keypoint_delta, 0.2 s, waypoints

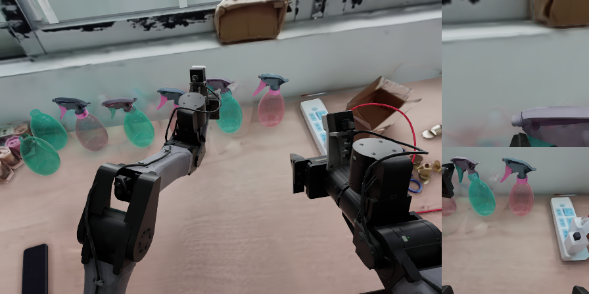R 166 470 337, -14 44 89, 99 1 16, 91. L -67 554 628, 8 7 99, 100 0 -8, 0. Camera 713, -3 79 61, 100 4 0

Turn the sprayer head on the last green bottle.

R500500500496500499504500501 L505494499502500499502500499
